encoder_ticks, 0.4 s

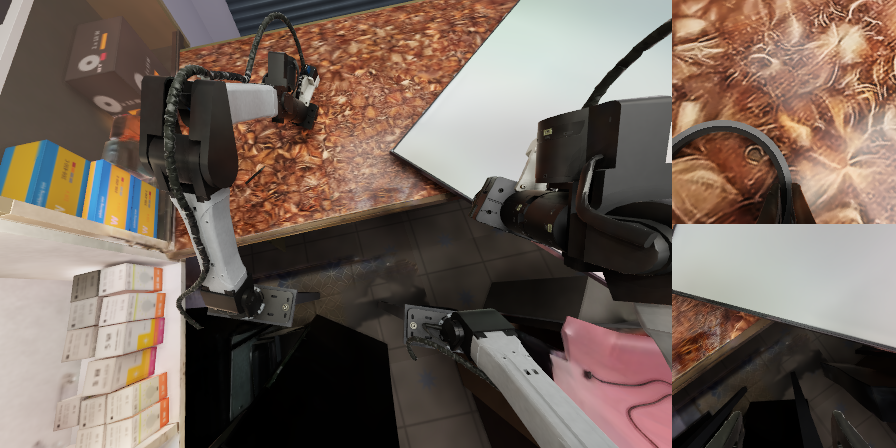R joints 12 56 59 -66 14 25, 224 -228 200, 48 -14 -87, -29 -96 0, 56. L joints -3 131 90 -12 10 13, 558 175 14, 58 -20 -79, -34 -94 -1, 8. Camera 53 1 559, 29 9 -95, 13 -99 -6
2189,2680,2715,1297,2207,2337,56,2012,3534,3070,1909,2160,2201,8

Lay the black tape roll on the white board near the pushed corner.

2189,2680,2715,1297,2207,2337,57,2014,3494,3099,1814,2161,2204,2
